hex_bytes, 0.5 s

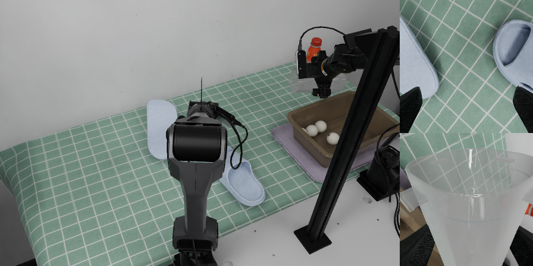R 367 702 979, -2 77 64, -1 -64 77, 75. L -10 759 756, -6 89 46, 84 29 -46, 99. Camera 872, 0 69 72, 100 0 0

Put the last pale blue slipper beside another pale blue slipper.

A6690199B7C6A60A0CA7B7226DF8B797E9DC5EC000
